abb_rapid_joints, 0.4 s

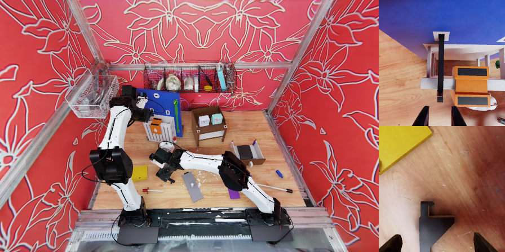R joints 67 137 113 -42 1 5, 229 207 41, 20 36 -91, 88 -48 0, 78. L joints 3 103 108 -65 7 13, 438 310 264, 52 -9 -85, -20 -98 -2, 23. Camera -153 63 862, 66 0 -75, -1 -100 -1
T_ROB_R: MoveAbsJ [67.1,137.0,113.4,-41.9,1.1,4.8], vmax, fine, tool0;
T_ROB_R: g_MoveTo 78.2;
T_ROB_L: MoveAbsJ [3.1,102.8,108.2,-64.8,6.5,13.2], vmax, fine, tool0;
T_ROB_L: g_MoveTo 23.3;

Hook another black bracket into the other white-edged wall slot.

T_ROB_R: MoveAbsJ [67.2,139.7,114.3,-38.9,1.4,4.8], vmax, fine, tool0;
T_ROB_R: g_MoveTo 77.3;
T_ROB_L: g_MoveTo 23.6;
